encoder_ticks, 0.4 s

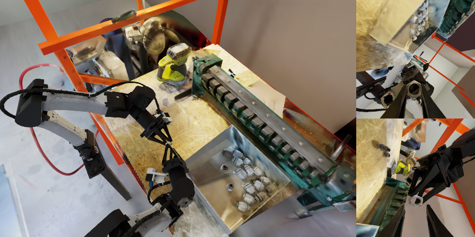R joints 12 84 24 60 -62 -113, 283 -21 205, 29 96 -1, -36 12 92, 39. L joints -16 74 46 -10 48 -91, 289 14 206, 30 -87 -40, 59 -17 79, 25. Camera 137 -301 875, 30 47 -83, 85 -52 1
2183,3003,2319,2726,1346,764,39,1865,2887,2571,1938,2600,1018,25

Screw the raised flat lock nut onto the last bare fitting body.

2183,3003,2319,2726,1346,766,38,1847,2887,2568,1953,2584,1002,0
